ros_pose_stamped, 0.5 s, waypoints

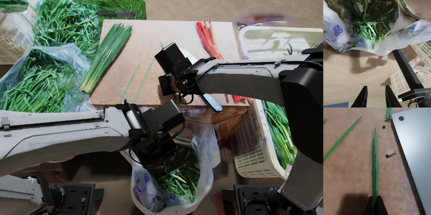R 385 -21 14, 50 16 -85, 30 -95 0, 8. L 109 -5 18, -24 -35 -91, 50 -84 19, 28. Camera 40 11 561, 41 0 -91, 1 -100 0
right_pose: {position: {x: 0.3845, y: -0.0213, z: 0.0143}, orientation: {x: -0.951, y: -0.145, z: -0.268, w: 0.041}}
right_gripper: {position: 0.0078}
left_pose: {position: {x: 0.1093, y: -0.0048, z: 0.0176}, orientation: {x: 0.946, y: 0.241, z: -0.163, w: 0.141}}
left_gripper: {position: 0.0283}

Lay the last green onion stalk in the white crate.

right_pose: {position: {x: 0.3753, y: -0.0482, z: 0.0794}, orientation: {x: -0.953, y: -0.135, z: -0.270, w: 0.034}}
right_gripper: {position: 0.0056}
left_pose: {position: {x: 0.1093, y: -0.0048, z: 0.0175}, orientation: {x: 0.946, y: 0.241, z: -0.163, w: 0.141}}
left_gripper: {position: 0.0285}
